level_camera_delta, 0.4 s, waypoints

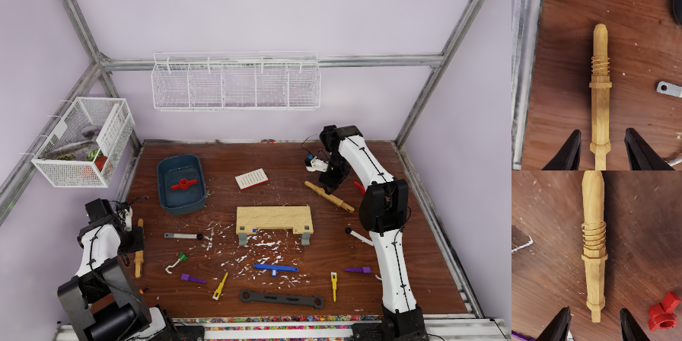R 272 816 582, 7 100 -6, 65 0 76, 44. L -381 820 371, -6 94 33, 98 -1 22, 44. Camera 886, 0 78 63, 100 0 0

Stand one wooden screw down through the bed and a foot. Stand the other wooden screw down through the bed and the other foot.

R504556498500500501499 L495553508500500502499
